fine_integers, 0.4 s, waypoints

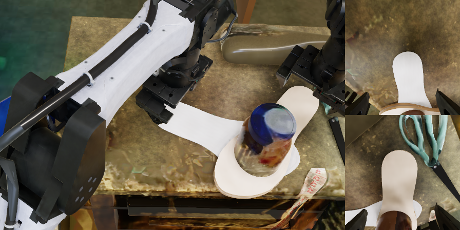R 426 -282 88, 12 -1 -99, -56 -82 -6, 92. L 411 -34 89, 10 2 -99, 83 -55 7, 92. Camera -1 4 723, 51 -5 -86, 0 -100 6
42559,-28238,8833,-29717,9246,-1800,9180,41050,-3412,8853,27395,14767,1557,9180

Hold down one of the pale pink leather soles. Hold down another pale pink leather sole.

43930,-28141,5994,-29336,10531,-1425,9180,42013,-6303,5332,25997,16689,553,9180
